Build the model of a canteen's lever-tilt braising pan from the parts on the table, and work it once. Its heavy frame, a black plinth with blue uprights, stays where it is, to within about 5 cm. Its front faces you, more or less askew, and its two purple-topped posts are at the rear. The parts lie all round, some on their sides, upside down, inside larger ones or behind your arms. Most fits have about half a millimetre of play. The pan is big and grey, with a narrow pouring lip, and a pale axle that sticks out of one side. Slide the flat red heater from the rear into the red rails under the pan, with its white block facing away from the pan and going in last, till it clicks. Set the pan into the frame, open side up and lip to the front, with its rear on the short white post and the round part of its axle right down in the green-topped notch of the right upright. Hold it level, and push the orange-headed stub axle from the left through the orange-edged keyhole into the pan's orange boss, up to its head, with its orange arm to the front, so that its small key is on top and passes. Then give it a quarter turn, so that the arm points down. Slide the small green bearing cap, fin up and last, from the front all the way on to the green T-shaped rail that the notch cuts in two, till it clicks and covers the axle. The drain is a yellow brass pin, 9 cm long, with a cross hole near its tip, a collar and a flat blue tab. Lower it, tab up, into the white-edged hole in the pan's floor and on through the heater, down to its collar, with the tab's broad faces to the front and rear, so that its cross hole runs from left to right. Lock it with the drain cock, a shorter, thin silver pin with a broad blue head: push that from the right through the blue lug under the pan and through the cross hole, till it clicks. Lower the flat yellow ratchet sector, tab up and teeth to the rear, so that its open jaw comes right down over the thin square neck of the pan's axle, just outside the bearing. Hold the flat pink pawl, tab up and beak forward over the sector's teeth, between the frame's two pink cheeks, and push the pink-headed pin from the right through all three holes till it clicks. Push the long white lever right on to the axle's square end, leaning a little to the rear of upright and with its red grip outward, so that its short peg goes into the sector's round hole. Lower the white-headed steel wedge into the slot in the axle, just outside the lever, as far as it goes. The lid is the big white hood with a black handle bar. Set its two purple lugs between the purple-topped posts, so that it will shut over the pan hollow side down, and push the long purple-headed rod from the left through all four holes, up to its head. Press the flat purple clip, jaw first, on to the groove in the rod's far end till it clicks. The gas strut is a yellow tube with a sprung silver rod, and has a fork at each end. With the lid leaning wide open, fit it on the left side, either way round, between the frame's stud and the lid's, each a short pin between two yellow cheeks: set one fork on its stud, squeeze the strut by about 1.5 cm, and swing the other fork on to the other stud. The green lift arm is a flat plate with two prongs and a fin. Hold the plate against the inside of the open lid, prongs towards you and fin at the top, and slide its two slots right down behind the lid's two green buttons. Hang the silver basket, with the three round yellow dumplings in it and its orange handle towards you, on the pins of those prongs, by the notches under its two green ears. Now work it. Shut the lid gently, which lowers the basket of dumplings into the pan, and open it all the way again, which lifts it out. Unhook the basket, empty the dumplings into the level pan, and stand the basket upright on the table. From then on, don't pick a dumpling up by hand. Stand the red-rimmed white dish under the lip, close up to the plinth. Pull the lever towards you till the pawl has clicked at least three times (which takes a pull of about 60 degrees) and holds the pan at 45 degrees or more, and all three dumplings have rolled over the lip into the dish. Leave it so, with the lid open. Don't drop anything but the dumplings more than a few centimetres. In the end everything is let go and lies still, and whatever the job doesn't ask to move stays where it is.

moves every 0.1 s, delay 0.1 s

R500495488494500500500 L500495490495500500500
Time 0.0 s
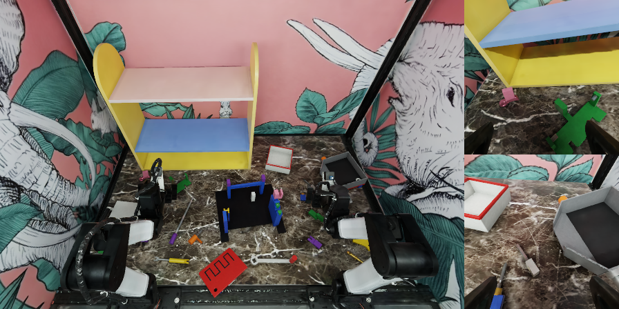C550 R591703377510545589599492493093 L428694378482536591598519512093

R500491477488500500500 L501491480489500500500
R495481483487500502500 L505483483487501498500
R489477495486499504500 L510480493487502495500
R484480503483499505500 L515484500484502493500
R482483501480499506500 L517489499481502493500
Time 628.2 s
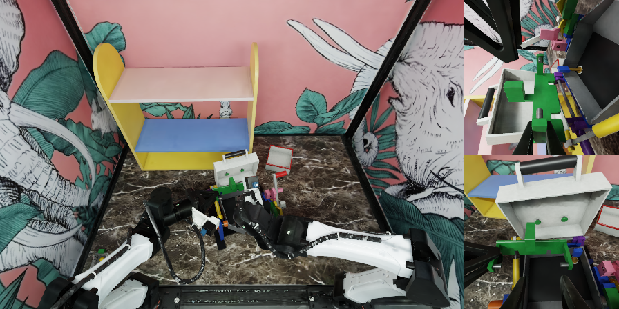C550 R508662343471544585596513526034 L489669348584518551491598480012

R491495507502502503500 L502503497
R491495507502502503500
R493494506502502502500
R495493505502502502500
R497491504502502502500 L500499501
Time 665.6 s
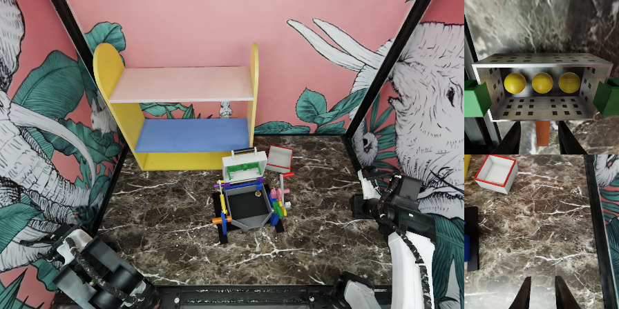C550 R599666342500577564600499501023 L397715304500600499499501600037

L499501501
hold
hold
hold
hold
L500500500500500499463
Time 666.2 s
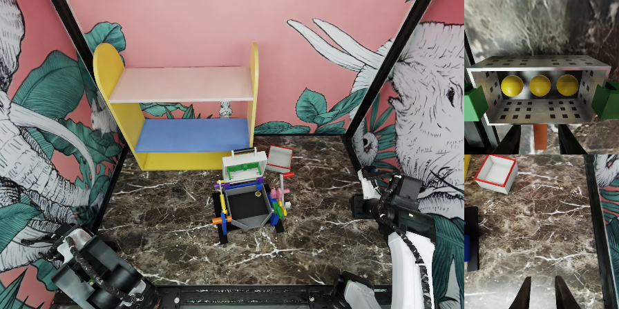C550 R599666342500577564600499501023 L396715304499600499499501600037

L500500500500500499463
L500500500500500499485
L500500500500500499491
L500500500500500499490
L500500500500500500490
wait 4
L502497499499500499490
L505494498498500498490
L505487497498500497490
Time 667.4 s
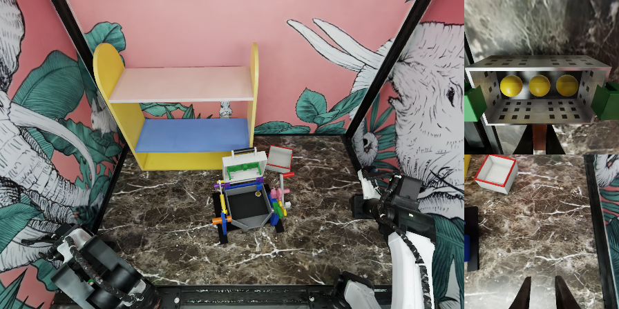C550 R599666342500577564600499501023 L396715304500600499499501600011

L505480496498500497490
L503474508500505500490
L500471520502510503490
L504475533503517504490
L508480539504521504490
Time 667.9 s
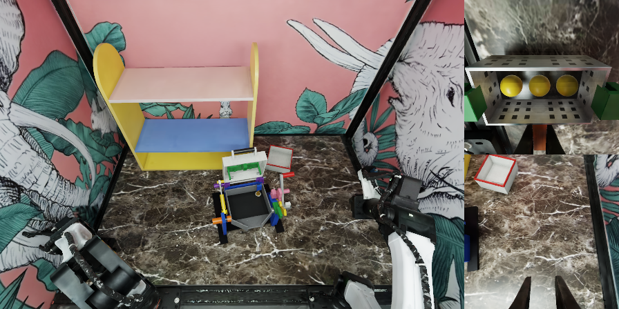C550 R599666342500577564600499501023 L399709308502600497509503600011

L515486540503523503490
L518490539502523501490
L512491528502515501490
L513491527502515502490
L518491530503517502490
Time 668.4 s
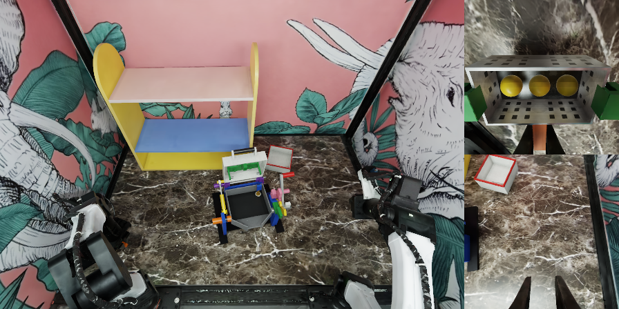C550 R599666342500577564600499501023 L405708320502600497536502593011

L516491527503515502490
L519492528503516501490
L521491528504516501490
L519492525504514501490
L524492526504516501490
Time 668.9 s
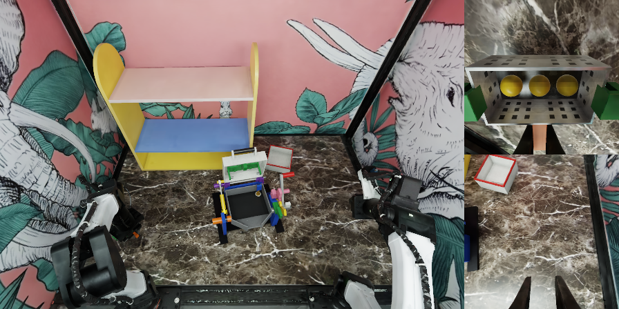C550 R599666342500577564600499501023 L416707330501600497559502581011

L527492527504517501490
L524492525504515501490
L528492524504516501490
L531492523505516501490
L528492521505515500490
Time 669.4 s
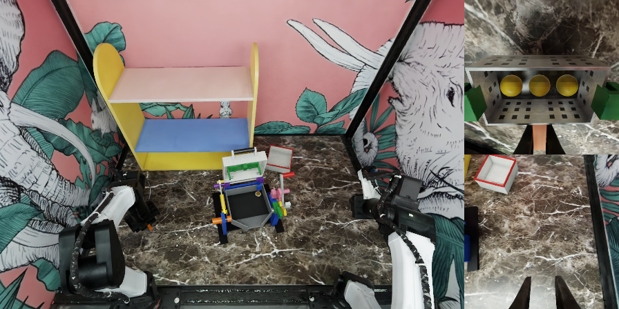C550 R599666342500577564600499501023 L426707336501600496574502567011

L532492520505516500490
L535492520505516500490
L533492519505515500490
L537493517505516500490
L537493514505516499490
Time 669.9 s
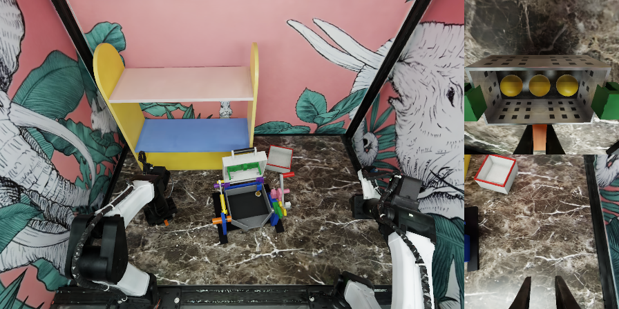C550 R599666342500577564600499501023 L440707340500600496588502548011

L536493513505515499490
L539494511505516499490
L541495510505516499490
L540495509505515498490
L538498509506514498490
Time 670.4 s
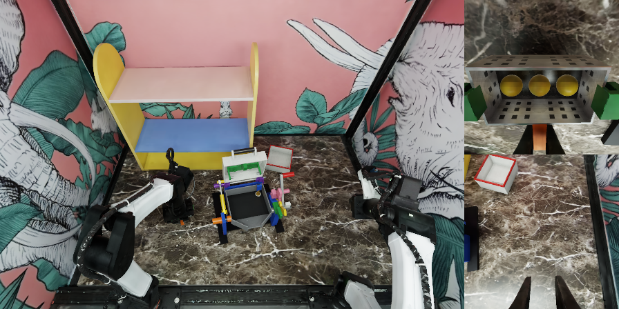C550 R599666342500577564600499501023 L457708341499600496597502524011

L533500509507511497490
L527500510506509497490
L518504511506505497490
L510507511505502498490
L507507511505501498490
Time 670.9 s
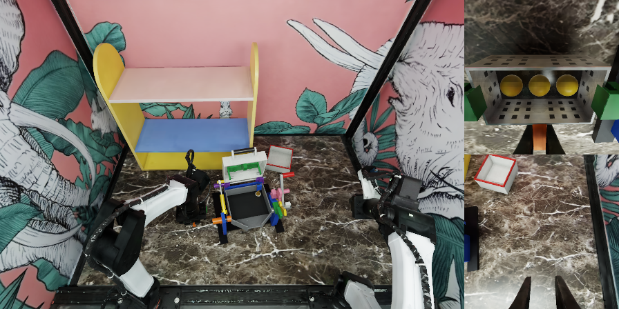C550 R599666342500577564600499501023 L465710341500600498599501513011

L504508506504501498490
L502508502
L501508500502501500490
L502506502
L502506502
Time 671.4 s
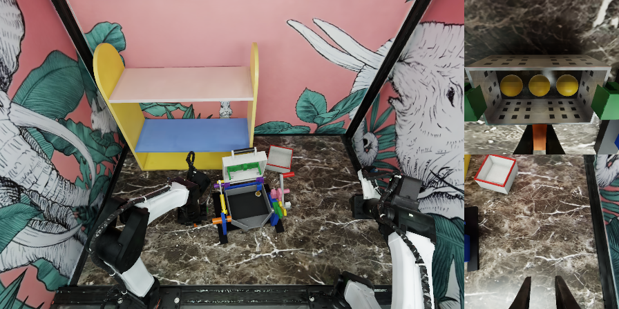C550 R599666342500577564600499501023 L466714342500600499599500513011

L501507501501501500490
L501505501
L501502502
L501502502
L501502502
L501502502
L501502502
L501502501
L501502500
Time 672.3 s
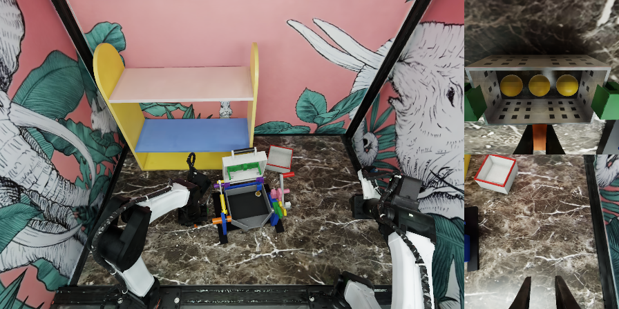C550 R599666342500577564600499501023 L466715342500600499599500513011

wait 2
L500501498
L500501498
L500501498
L499500499500500500514
L498499500500499500514
L498499500500499500512
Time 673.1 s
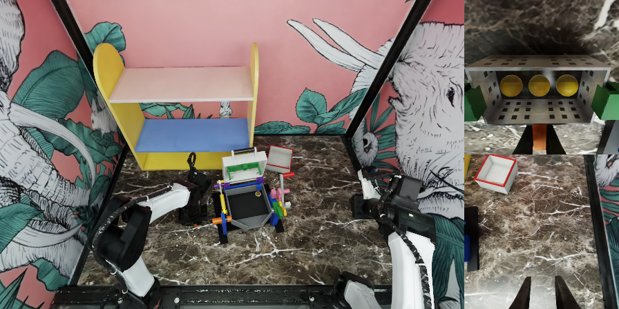C550 R599666342500577564600499501023 L466716342500600500599500513017

L499496502
L498487500500499500500
L497480497498499501500
L497470500503498503500
L499461507509497505500
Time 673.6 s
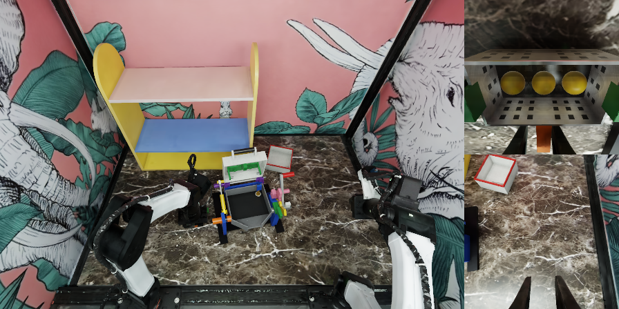C550 R599666342500577564600499501023 L465716341498600497599502512023

L500461510519497506514
L500464510525495508514
L499471506528494508507
L498478502530493507500
L499484501531493505500
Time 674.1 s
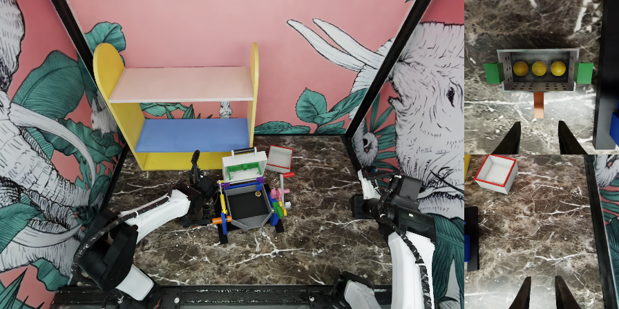C550 R599666342500577564600499501023 L467707340489597520599509511037

L501485501533494502500
L503486503535494499500
L504487503536495496500
L504488504536494495500
L504487506536494493500
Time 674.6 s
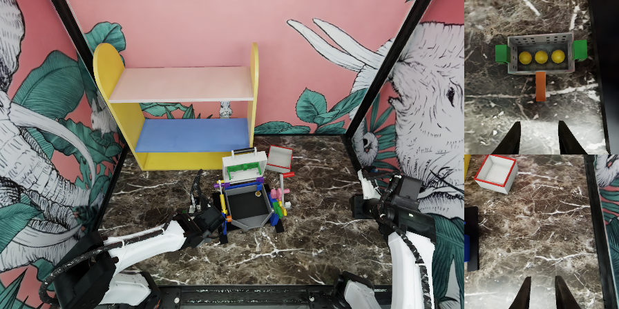C550 R599666342500577564600499501023 L467708333485586548599511511037

L504485508536494493500
L504483509537494492500
L506482508535496491500
L507483506532498490500
L504486510524498492500
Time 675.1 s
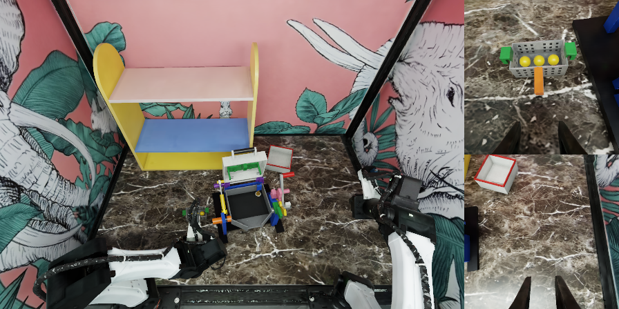C550 R599666342500577564600499501023 L468710330488565576599506510037

L501488513518497494500
L500489514513497495500
L499490514509497496500
L498492513507497497500
L498494513505497498500
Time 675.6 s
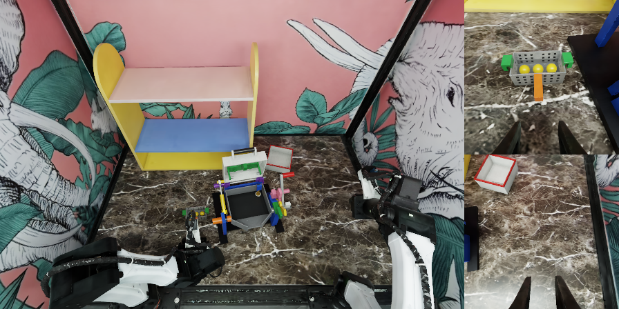C550 R599666342500577564600499501023 L467711332491553584600502509037

L498495512504497498500
L499494510504497498500
L501493508504498497500
L502493505503499497500
L501493505503498498500
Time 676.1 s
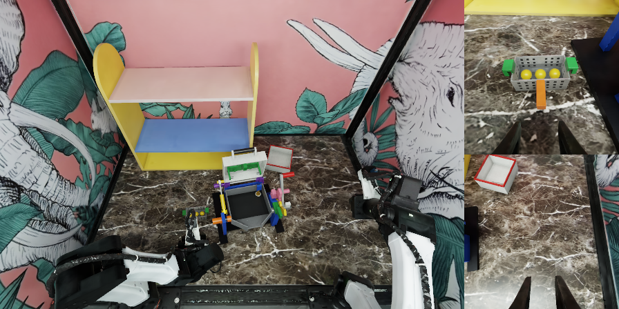C550 R599666342500577564600499501023 L466711334490552585599502511037

L501493505503498498500
L501493505503498498500
L501493504503498498500
L501493503502498498500
L501494503
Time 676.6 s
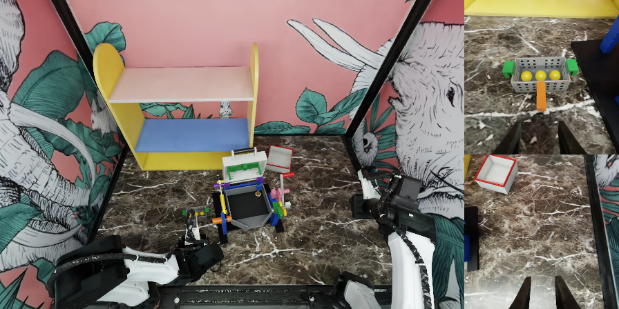C550 R599666342500577564600499501023 L466711335489551585599502511037

L502495502
L502496502
L502497501
hold
hold
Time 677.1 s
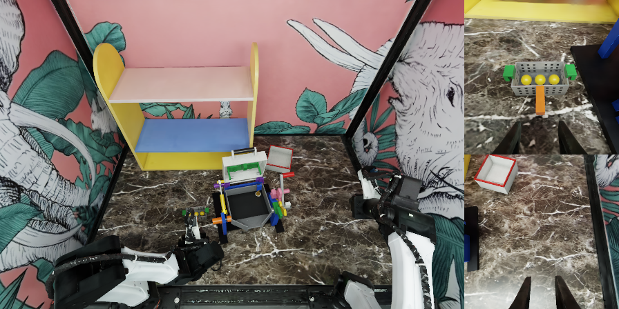C550 R599666342500577564600499501023 L467710336489550586599501512037

hold
hold
hold
hold
L500504507
L499507513
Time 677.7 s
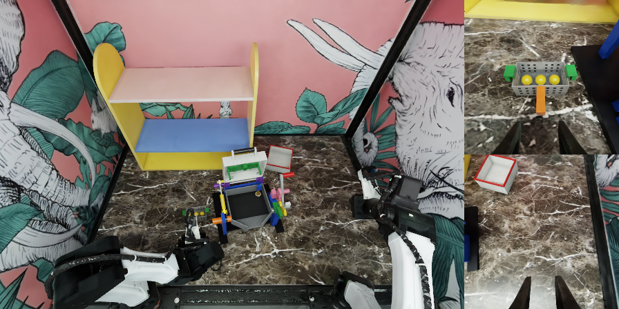C550 R599666342500577564600499501023 L466710336489550586599500513037

L499510516
L502512513499503500500
L504510506499505500500
L504510504499505500500
L503510504498504500500
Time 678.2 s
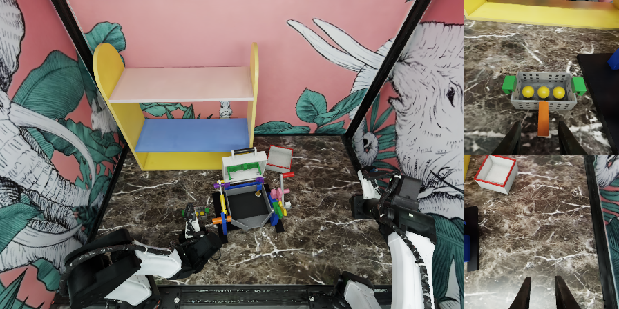C550 R599666342500577564600499501023 L465711341486548586599500516037

L501512505498504500500
L500512505498504500500
L501511505498504500500
L502510502498504500500
L503509500498504500500
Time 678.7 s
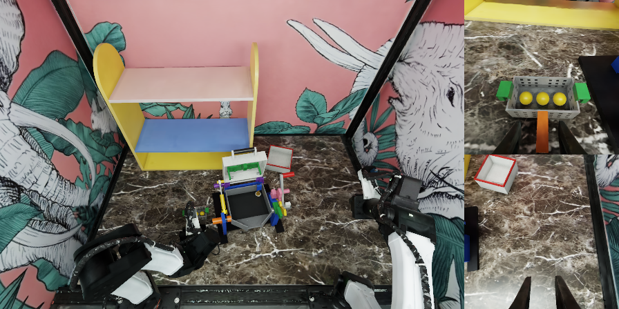C550 R599666342500577564600499501023 L465713345486548586599500516037

L503507498498504500500
L501507497498504500500
L501507497497504500500
L500508496497503500500
L500507497498503501500
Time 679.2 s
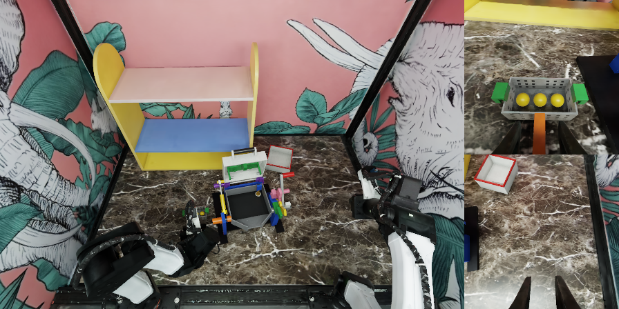C550 R599666342500577564600499501023 L466713345488549587599499515037

L500505497
L500503498
hold
hold
hold
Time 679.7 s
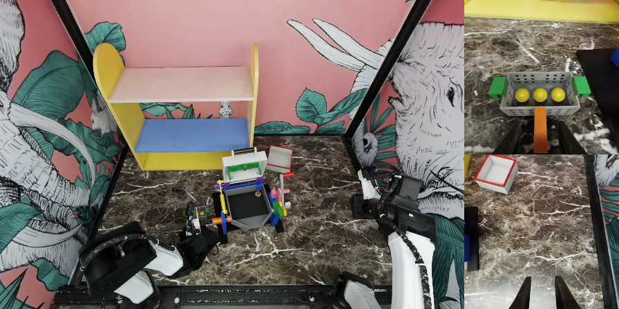C550 R599666342500577564600499501023 L466714344489550586599500513037

hold
L500500500500500500463
L500500500500499500463
L500500500500499500485
L499500500500499500490
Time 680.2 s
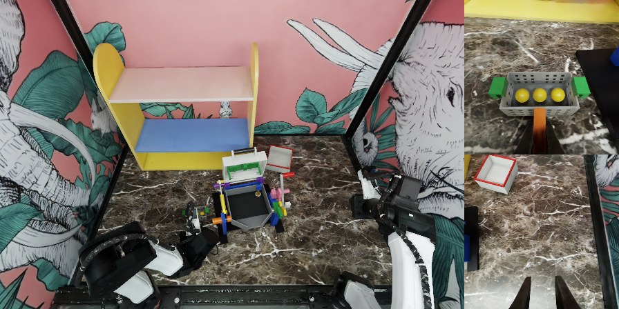C550 R599666342500577564600499501023 L466714344489550586599500512011

L499500501500499500490
L499500500500499500490
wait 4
L498499500499499501490
L497499499498500503490
L496496498498500503490
L496493497498501503490
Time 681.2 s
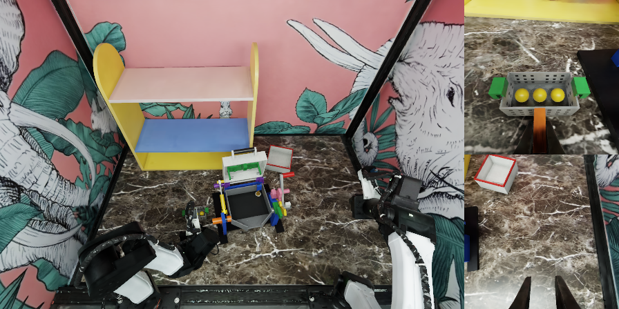C550 R599666342500577564600499501023 L465714344488550586599500513011

L497488497498501503490
L499483499
L502478500
L505475502501500499490
L506476501502498500490
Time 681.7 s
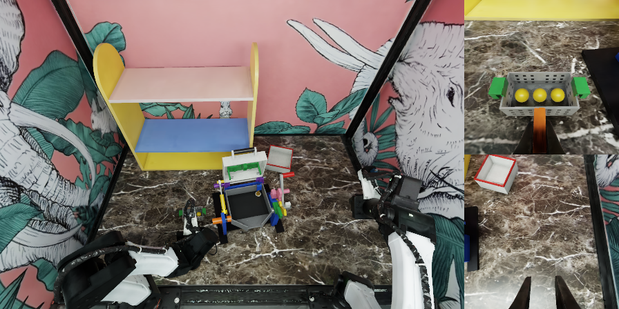C550 R599666342500577564600499501023 L463711342486552584599505513011

L506478501503496501490
L505479499504495503490
L502477499505494504490
L501473498506494505490
L500470497507494506490
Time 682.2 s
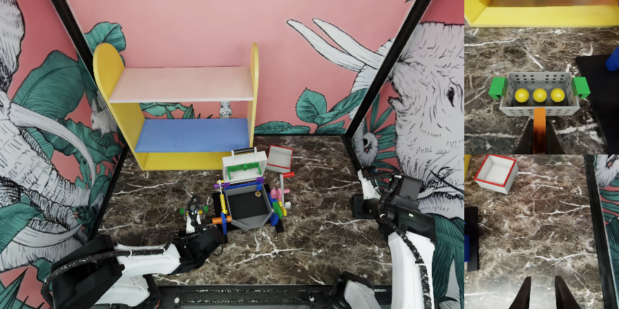C550 R599666342500577564600499501023 L466704341482552583598508516011

L500464496508494507490
L500460495509494507490
L500455494510495506490
L500453493510496506490
L506450493509498503490
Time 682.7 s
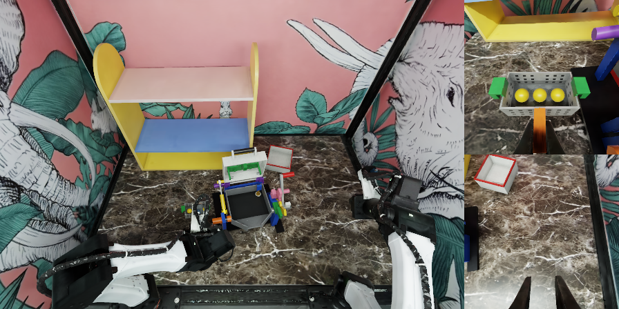C550 R599666342500577564600499501023 L469694339477547585597513519011

L514446495508499500490
L524453500506499499490
L530464505505499499490
L533476507503499501490
L524484505
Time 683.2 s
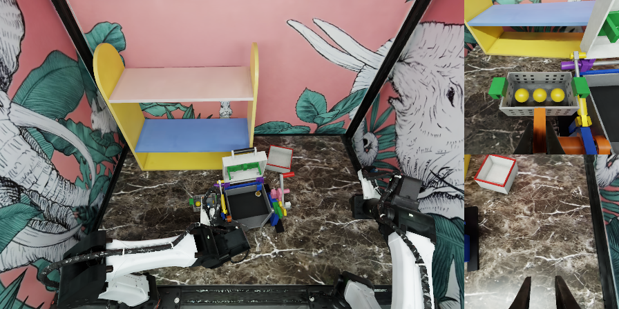C550 R599666342500577564600499501023 L481679339478544587598509520011

L528483505501499499490
L532482505499499497490
L540482506498500496490
L529487503498500497490
L528489502498500498490
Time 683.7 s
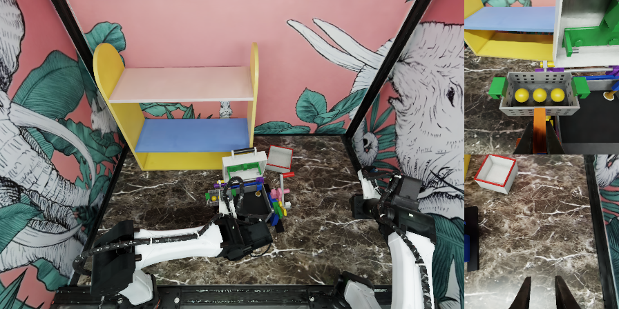C550 R599666342500577564600499501023 L494675341479546586598506521011

L531489502498500499490
L540487503498500498490
L542489502499501497490
L536491502499501497490
L530493501
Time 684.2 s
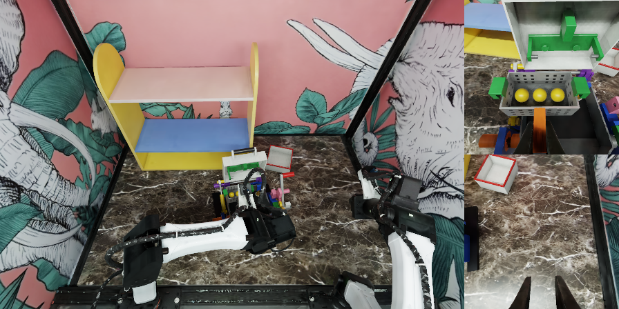C550 R599666342500577564600499501023 L509671343481549585598502521011

L525493501500501498490
L517494500
L507495504
L501495508
L500495511
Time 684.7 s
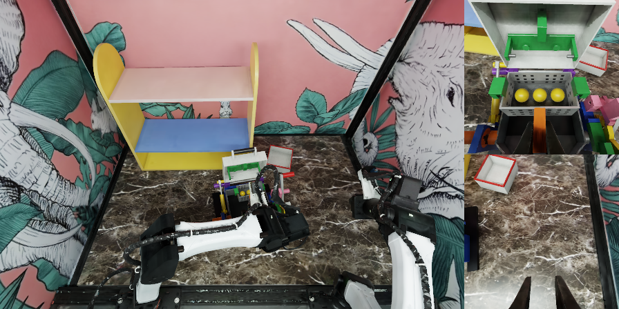C550 R599666342500577564600499501023 L517671344482550585598499521011

L500495512
L499495513
L499495512
L499495512
L498495510
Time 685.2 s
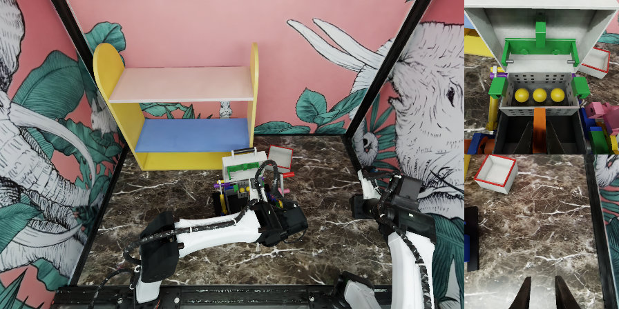C550 R599666342500577564600499501023 L517671348482550585598500521011

L498496507
L498496504
L499495502
L498494502
L498494501
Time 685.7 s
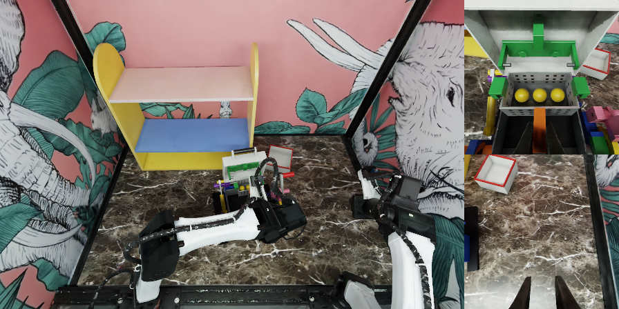C550 R599666342500577564600499501023 L517671349482550585598500520011

L498494501
L498493501
L498493501
L498494501
L499497500
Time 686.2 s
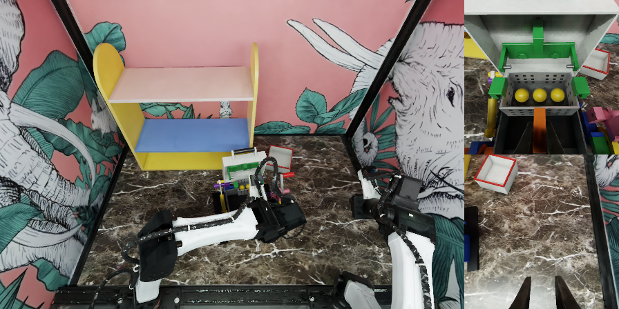C550 R599666342500577564600499501023 L516670350483550585598500520011

hold
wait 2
L500502503501499501490
L499503506502499501490
L499503506
L498504509503499501490
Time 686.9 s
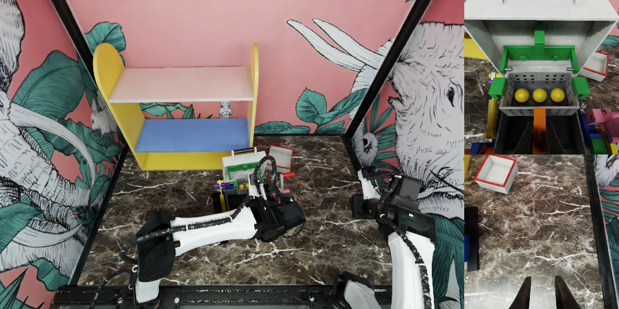C550 R599666342500577564600499501023 L516670350483550585598499520011

L499503510504500501490
L499501509504500501490
L500497507504500501490
L501493505504499500490
L501493503504499500490
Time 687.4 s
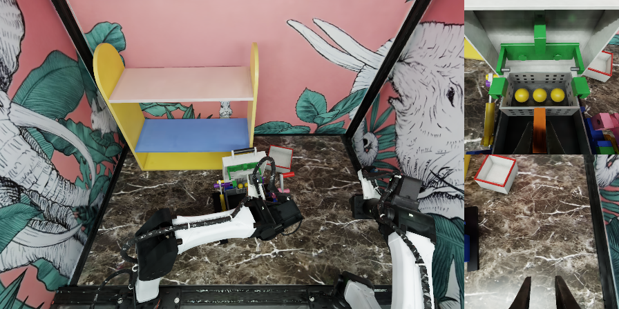C550 R599666342500577564600499501023 L515672352483549585598501520011

L500494503503499500490
L500494503503499500490
L501495502
L501496502
L501497501
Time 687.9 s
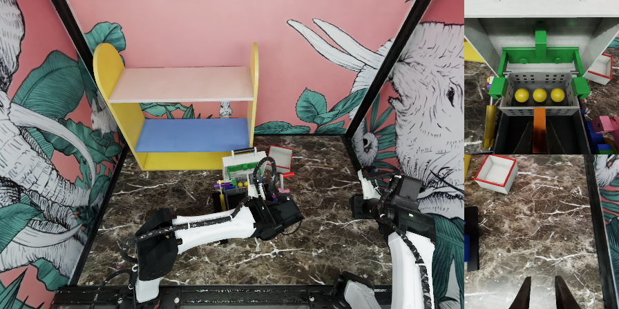C550 R599666342500577564600499501023 L515671353482547586598501520011

L502498501
L502498501
L502499501
hold
hold
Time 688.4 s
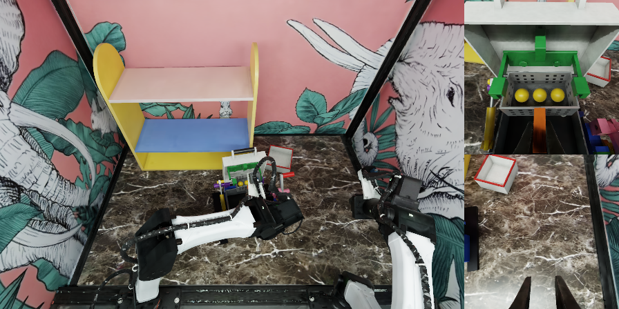C550 R599666342500577564600499501023 L515670353482546587598500521011

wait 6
L500502502
L499502504
L499502507
L499503507
L500503504
L501504501
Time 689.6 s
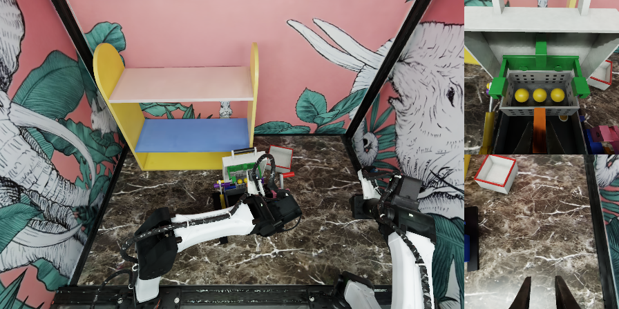C550 R599666342500577564600499501023 L515670356481546587598499521011

L501504499
L501504499
L500505499
L500505499
L500505499
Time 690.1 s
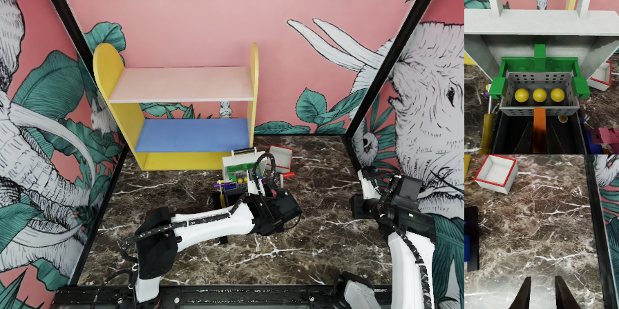C550 R599666342500577564600499501023 L515669356482545587598499521011

L500505498
L499505498
L499505498
L499505498
L500503499
hold
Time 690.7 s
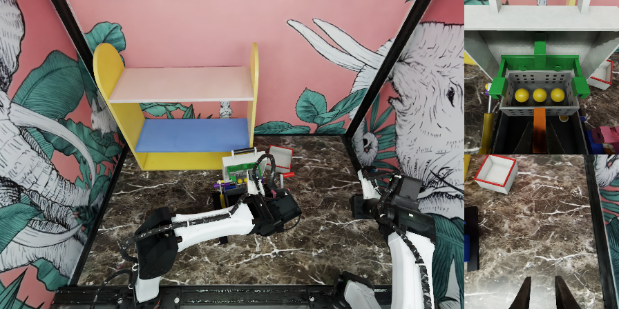C550 R599666342500577564600499501023 L515670356482546587598500521011

hold
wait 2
L500500503
L501499507500501500490
L501499507
L500499508
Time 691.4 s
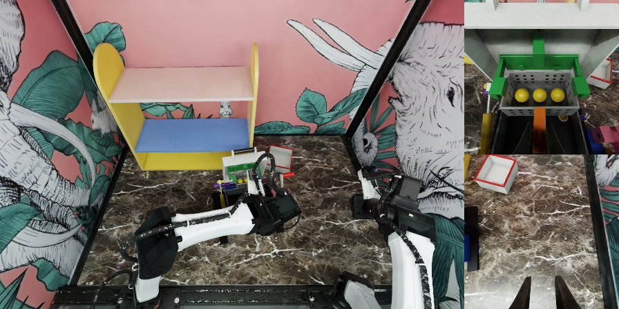C550 R599666342500577564600499501023 L515671356482546587598500520011

L498500508
L498500506
L498499507
L498497508
L499496507
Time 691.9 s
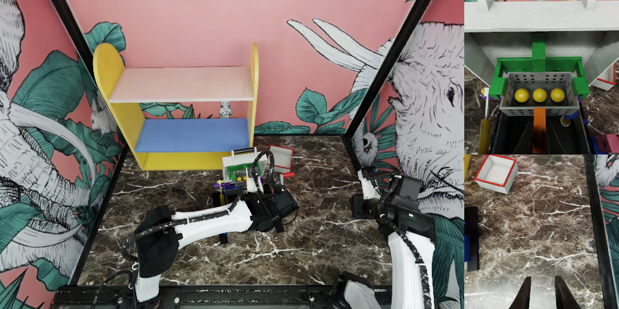C550 R599666342500577564600499501023 L514672359482547587598501520011

L499496505
L500495502
L500495501
L500495501
L500495501
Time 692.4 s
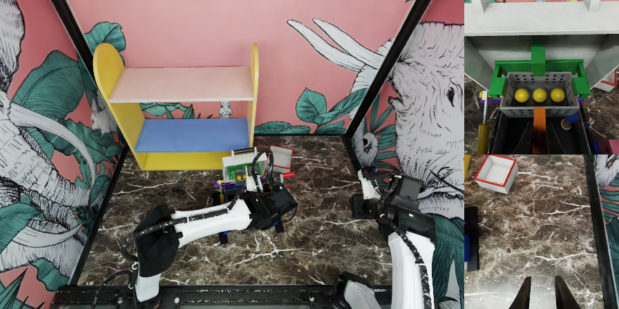C550 R599666342500577564600499501023 L514672360482547587598502520011

L500495500
L499495500
L499495500
L499496500
L499497500
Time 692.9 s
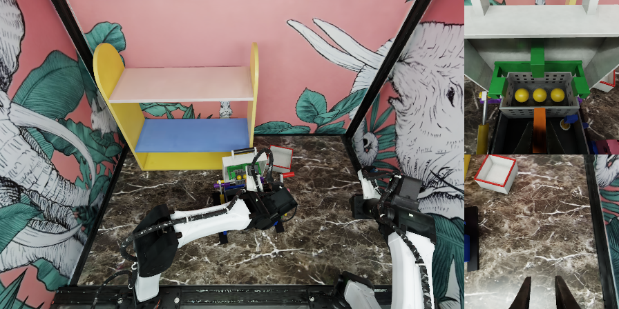C550 R599666342500577564600499501023 L514671360483546587598500519011

hold
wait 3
L500504500499499501490
L500507500498499500490
L500509500
L501511501
